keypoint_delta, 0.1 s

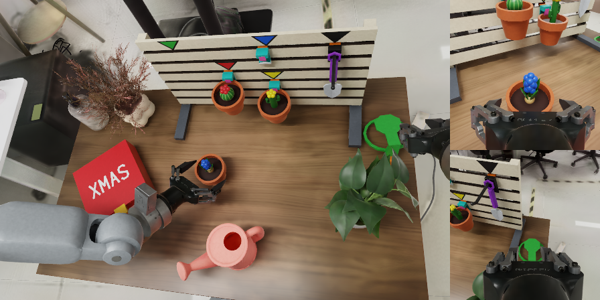R 190 591 273, -4 76 65, 100 0 6, 39. L -249 798 299, 48 57 66, 81 0 -59, 102. Camera 857, -23 89 39, 97 26 0

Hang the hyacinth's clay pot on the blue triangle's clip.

R500500500496500500505500500 L503502505496500503503500497
